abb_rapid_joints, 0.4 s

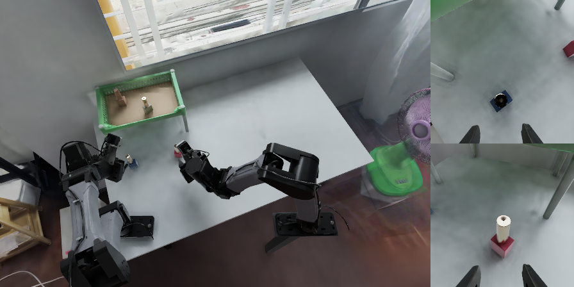R joints 70 110 48 32 29 13, 232 105 71, 71 54 -45, 62 -78 3, 42. L joints 25 41 27 -44 28 38, 203 323 107, 61 -23 -76, -35 -94 0, 41. Camera -175 -8 937, 47 0 -88, -2 -100 -1
T_ROB_R: MoveAbsJ [70.2,110.0,48.2,32.1,28.9,13.0], vmax, fine, tool0;
T_ROB_R: g_MoveTo 41.9;
T_ROB_L: MoveAbsJ [24.9,41.4,27.3,-44.1,28.1,37.6], vmax, fine, tool0;
T_ROB_L: g_MoveTo 41.3;

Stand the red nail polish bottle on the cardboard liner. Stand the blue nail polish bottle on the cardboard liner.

T_ROB_R: MoveAbsJ [69.9,110.3,50.1,32.3,29.5,13.5], vmax, fine, tool0;
T_ROB_R: g_MoveTo 42.3;
T_ROB_L: MoveAbsJ [24.1,41.2,26.9,-43.6,26.8,36.2], vmax, fine, tool0;
T_ROB_L: g_MoveTo 41.9;
